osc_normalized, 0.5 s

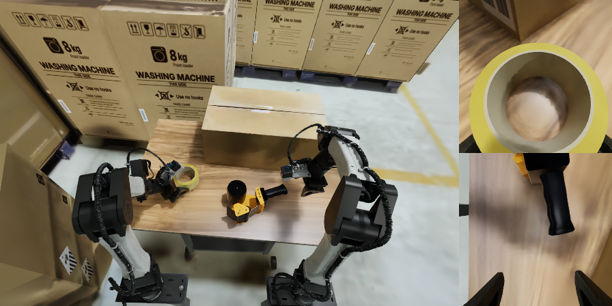R 312 -253 136, -5 25 -97, 99 14 -2, 71. L 370 206 29, 52 -61 -60, -76 -65 1, 91. Camera -82 6 806, 62 0 -78, 3 -100 2

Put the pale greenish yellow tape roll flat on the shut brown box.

[0.000, 0.000, 0.000, 0.000, 0.000, 0.000, -0.53, -0.005, -0.094, 0.660, -0.004, 0.008, 0.089, -0.07]
